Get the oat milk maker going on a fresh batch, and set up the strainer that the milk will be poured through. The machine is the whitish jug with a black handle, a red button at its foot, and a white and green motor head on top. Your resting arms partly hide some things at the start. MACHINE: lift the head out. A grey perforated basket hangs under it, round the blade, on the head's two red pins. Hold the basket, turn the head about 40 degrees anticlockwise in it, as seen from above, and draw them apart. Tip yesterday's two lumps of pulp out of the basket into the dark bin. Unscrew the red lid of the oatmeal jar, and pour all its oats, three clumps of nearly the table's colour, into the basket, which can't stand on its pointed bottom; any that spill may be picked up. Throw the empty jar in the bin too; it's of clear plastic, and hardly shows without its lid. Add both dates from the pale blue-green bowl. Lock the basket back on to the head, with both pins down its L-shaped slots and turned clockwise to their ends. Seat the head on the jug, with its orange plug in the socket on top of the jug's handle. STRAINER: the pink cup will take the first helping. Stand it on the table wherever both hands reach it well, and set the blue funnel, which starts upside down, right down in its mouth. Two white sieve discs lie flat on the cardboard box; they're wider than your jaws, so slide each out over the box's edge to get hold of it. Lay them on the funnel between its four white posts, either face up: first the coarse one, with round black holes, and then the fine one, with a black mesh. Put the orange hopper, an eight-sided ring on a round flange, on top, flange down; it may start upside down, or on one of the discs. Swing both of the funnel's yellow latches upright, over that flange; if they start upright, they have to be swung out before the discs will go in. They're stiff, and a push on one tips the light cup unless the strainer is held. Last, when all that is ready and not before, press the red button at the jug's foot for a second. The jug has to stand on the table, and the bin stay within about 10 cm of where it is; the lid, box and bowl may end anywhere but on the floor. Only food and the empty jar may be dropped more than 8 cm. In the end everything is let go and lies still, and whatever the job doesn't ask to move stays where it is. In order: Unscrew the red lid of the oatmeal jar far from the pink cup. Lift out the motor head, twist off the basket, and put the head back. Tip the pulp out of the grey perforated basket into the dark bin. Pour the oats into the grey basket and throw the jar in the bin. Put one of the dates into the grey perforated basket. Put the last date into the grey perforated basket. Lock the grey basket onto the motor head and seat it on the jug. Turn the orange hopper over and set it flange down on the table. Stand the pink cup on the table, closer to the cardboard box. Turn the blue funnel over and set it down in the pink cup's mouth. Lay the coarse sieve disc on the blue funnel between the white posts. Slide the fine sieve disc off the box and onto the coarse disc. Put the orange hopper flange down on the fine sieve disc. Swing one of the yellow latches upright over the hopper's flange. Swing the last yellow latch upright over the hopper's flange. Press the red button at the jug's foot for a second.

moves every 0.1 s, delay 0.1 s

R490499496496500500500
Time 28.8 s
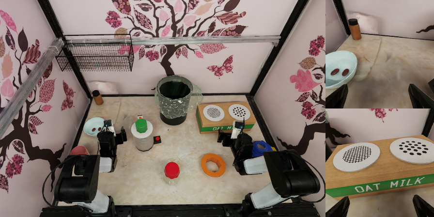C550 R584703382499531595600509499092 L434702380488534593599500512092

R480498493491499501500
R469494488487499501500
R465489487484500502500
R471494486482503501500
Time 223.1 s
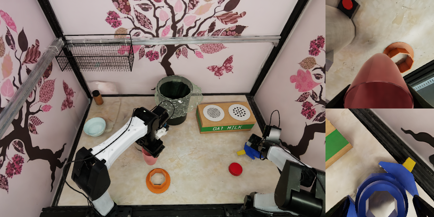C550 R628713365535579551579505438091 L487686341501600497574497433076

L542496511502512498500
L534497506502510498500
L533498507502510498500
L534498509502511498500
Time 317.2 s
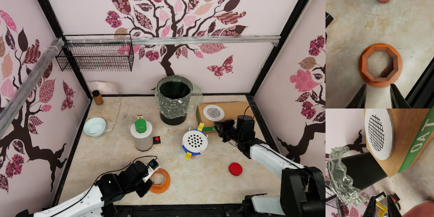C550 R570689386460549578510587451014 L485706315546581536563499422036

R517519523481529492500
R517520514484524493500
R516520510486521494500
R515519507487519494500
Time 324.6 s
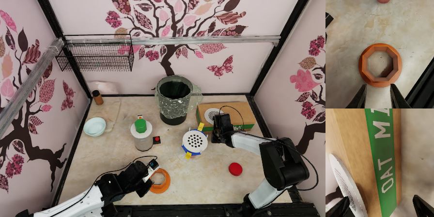C550 R577709393505569572493572431091 L485706315546581536563499422036

R501509485493500499500
R501509487494500499500
R501509489494500499500
R501509491495500499500
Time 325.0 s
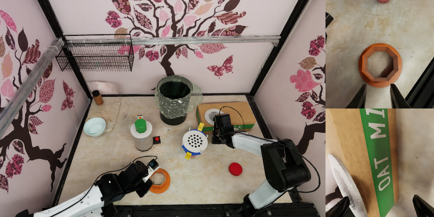C550 R578709391505570571492571430091 L485706315546581536563499422036

R501509493495500499500
R501509494496499499500
R501509494496499499500
R501505496496499499500
R501501498496500499500
R501494502496500499500
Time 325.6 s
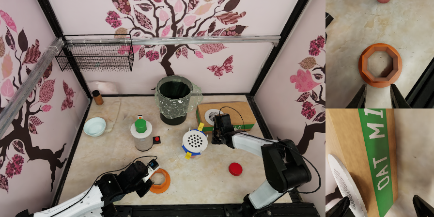C550 R578709391505571571492571430091 L485706315546581536563499422036

R500487507496500499500
R500480508
R499473510
R499467505504499501500
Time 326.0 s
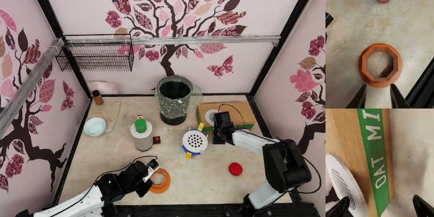C550 R578709389507576564493565424091 L485706315546581536563499422036

R499459500506499502500
R499455493508500502500
R498451492511500503500
R496459500513500503500
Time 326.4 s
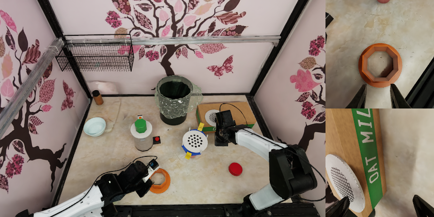C550 R579705383508580559495560420091 L485706315546581536563499422036

R498467500514500502500
R498472501515501502500
R498472505516501502500
R498468513522502502500
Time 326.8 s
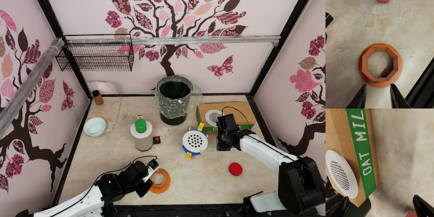C550 R578703375506581559496559419091 L485706315546581536563499422036

R498467520527502502500
R497468525532502501500
R495464531536502502500
R494458537539502502500
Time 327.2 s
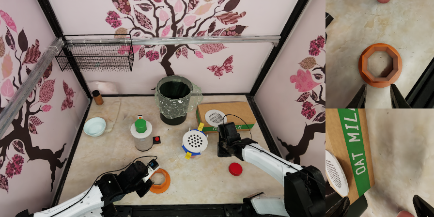C550 R579705370507577564497564423091 L485706315546581536563499422036

R493454539541502502500
R493450539543502502500
R493448538544502503500
R493447537544502503500
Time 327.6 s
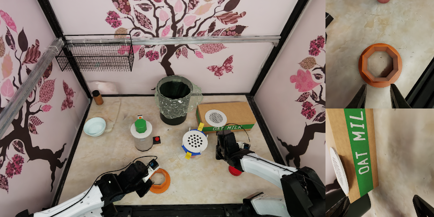C550 R578708370508563577499577436091 L485706315546581536563499422036

R493446536543502503500
R493446534543502503500
R493444532543502504500
R494444530542502504500
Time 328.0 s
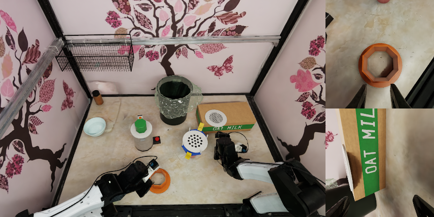C550 R577709372508547588502588453091 L485706315546581536563499422036

R494444527541502505500
R495441525537502506500
R496442522533502507500
R496444520530502507500
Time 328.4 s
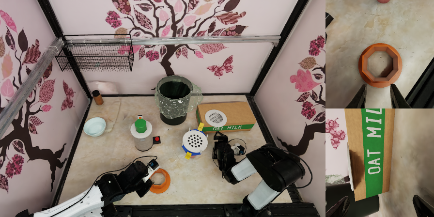C550 R576710374508532594504594467091 L485706315546581536563499422036

R497451517526502506500
R498457514522502505500
R498456513520502505500
R499457512519502505500
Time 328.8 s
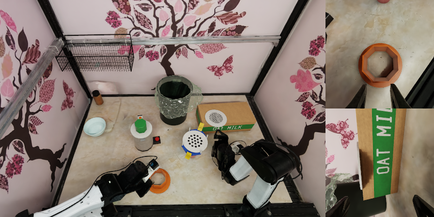C550 R576707375507524597503597476091 L485706315546581536563499422036

R499460511518502504500
R499461511517502504500
R499464510516502504500
R498468509514501504500
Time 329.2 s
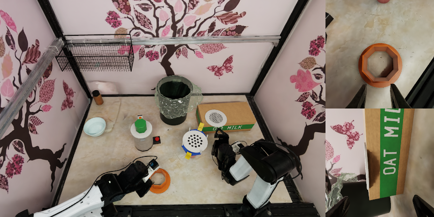C550 R576704376508519598502598481091 L485706315546581536563499422036

R497473508512500504500
R497479506509500504500
R498486504506500503500
R499491502504500503500
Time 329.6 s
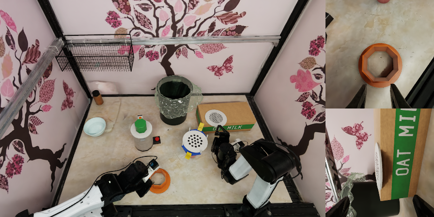C550 R576698377509511599501599489091 L485706315546581536563499422036

R499495500
hold
hold
hold
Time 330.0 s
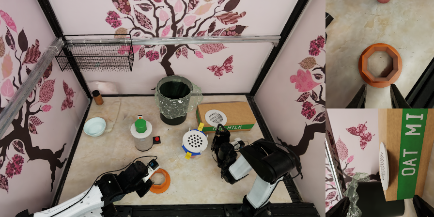C550 R576696378509508599499600492091 L485706315546581536563499422036

hold
R501503504499500501463 L500500500500500500540
R501505508500500501463 L500500500500500500540
R502507515500500501479 L500500500500500500537
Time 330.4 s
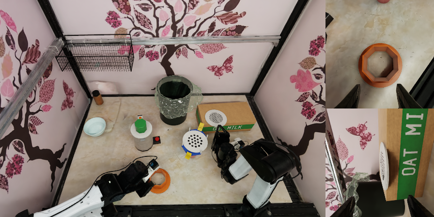C550 R576696378509508599499600492065 L485706315546581536563499422065

R502508520 L500500500500500500516
R503505522501499502500 L500500500500500500509
R501502520502498502500
R499501514501497502500
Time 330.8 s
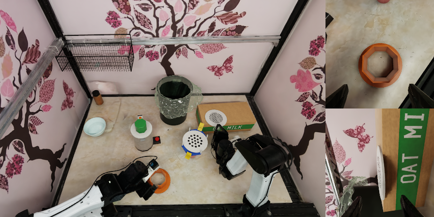C550 R577699383511508599498600492054 L485706315546581536563499422091

R498501511501497501500
R499501510
R499503511
R500503511
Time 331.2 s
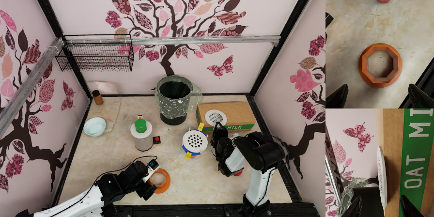C550 R577699387510507599498600493054 L485706315546581536563499422091

R499502511
R500503511
R500504508
R500505505
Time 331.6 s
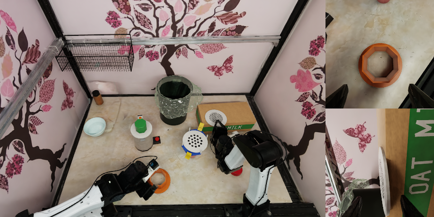C550 R577699390510506599497600495054 L485706315546581536563499422091

R500505503
R500505502
R500505502
R500505502
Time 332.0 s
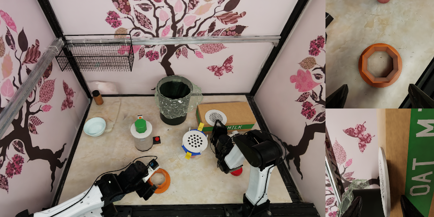C550 R577699390509506599497600495054 L485706315546581536563499422091

R500505502
R499504501
R499503500
hold
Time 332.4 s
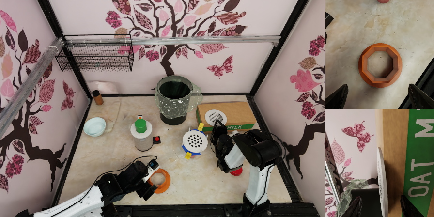C550 R577700391508507599497600494054 L485706315546581536563499422091

hold
hold
hold
hold
R500495500501500500460 L503504502
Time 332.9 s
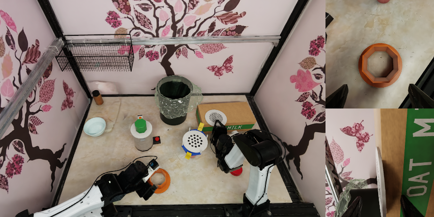C550 R577700391508507599497600493054 L485706315546581536563499422091

R500491500501500500460 L506509503
R500491500501500500464 L512516506
R500490500502500500485 L515524509
R500491500502500500495 L516526510
